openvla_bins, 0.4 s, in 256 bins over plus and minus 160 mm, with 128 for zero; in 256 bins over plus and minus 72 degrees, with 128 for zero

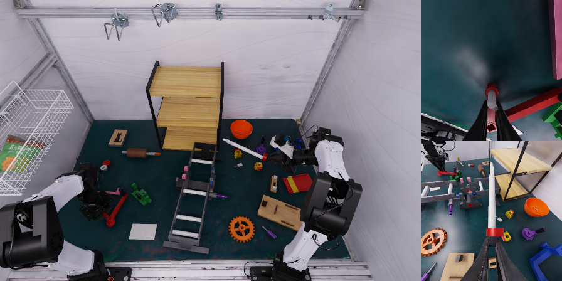R 231 70 848, -76 10 64, 38 -73 57, 12. L -415 291 869, 3 68 73, 63 -58 52, 13. Camera 873, 0 -66 -75

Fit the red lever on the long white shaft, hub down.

128 128 128 128 128 128 0 129 126 120 126 129 129 0
